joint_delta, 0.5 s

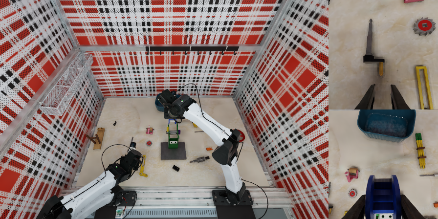R joints 46 121 131 -75 21 40, 384 3 241, 53 5 -85, 3 -100 -4, 47. L joints -36 47 14 -24 -27 -19, 203 246 49, 66 9 -75, -8 -98 -19, 22. Camera -125 52 895, 64 0 -77, -1 -100 0

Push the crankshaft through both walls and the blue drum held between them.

R500500495485507497487 L504506500505503507499
